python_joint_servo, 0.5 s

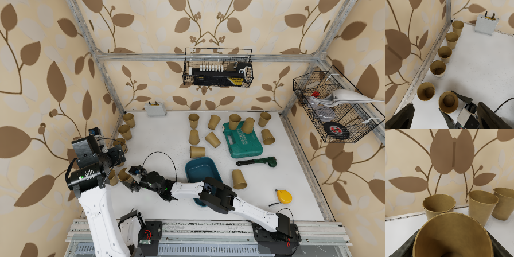R joints 73 162 122 39 0 -1, 225 400 88, 31 95 -1, 95 -31 0, 70. L joints 26 51 72 -64 4 3, 219 399 303, 68 27 -68, 37 -93 1, 82. Camera -118 63 883, 63 1 -78, 1 -100 0
right.servo_j([1.272, 2.819, 2.121, 0.689, 0.005, -0.013])
right.gripper.move(0.070)
left.servo_j([0.453, 0.882, 1.254, -1.113, 0.072, 0.051])
left.gripper.move(0.082)

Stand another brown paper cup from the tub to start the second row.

right.servo_j([1.270, 2.877, 2.122, 0.765, 0.005, -0.018])
right.gripper.move(0.083)
left.servo_j([0.295, 1.026, 1.221, -1.044, 0.324, 0.234])
left.gripper.move(0.094)
